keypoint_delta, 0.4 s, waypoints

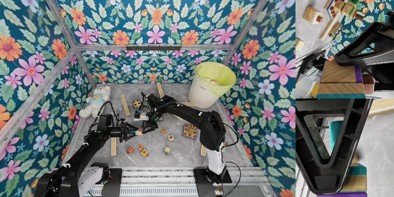R -26 643 263, -61 64 -47, -21 44 87, 31. L -69 630 250, 95 28 13, 19 -87 46, 36. Camera 799, 0 78 62, 100 0 0

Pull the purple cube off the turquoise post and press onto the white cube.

R499499498498519527511491473 L496498503499505500501498505
